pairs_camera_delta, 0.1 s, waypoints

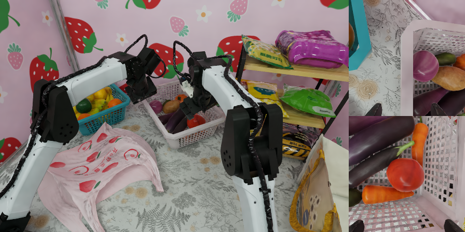R 89 -17 769, 2 41 91, 85 -48 20, 84. L -124 -74 843, -3 28 96, 86 -48 17, 51. Camera 615, 0 -78 -63

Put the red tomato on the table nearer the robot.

R: position x=+4 y=+3 z=+10 rotation rx=-4.1 ry=-1.7 rz=-1.4 grip=-1 | L: position x=+0 y=+2 z=+1 rotation rx=-0.2 ry=+0.0 rz=-0.1 grip=-1
